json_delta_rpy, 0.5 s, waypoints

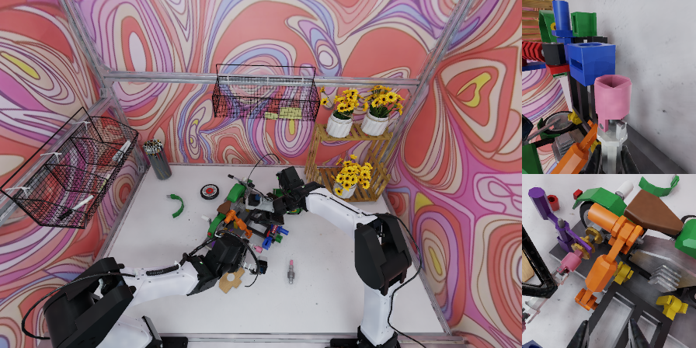R 366 13 131, 4 73 -68, 99 8 14, 30. L 293 54 76, 71 -39 -58, -51 28 -81, 13. Camera -90 15 818, 70 -1 -72, 0 -100 2

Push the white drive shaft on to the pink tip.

{"right": {"rotation": {"roll": 0.0, "pitch": -0.1, "yaw": 0.0}, "grip": 0.33}, "left": {"position": {"x": 4.7, "y": 7.6, "z": -1.2}, "rotation": {"roll": 0.4, "pitch": -0.1, "yaw": 0.6}, "grip": 0.00}}
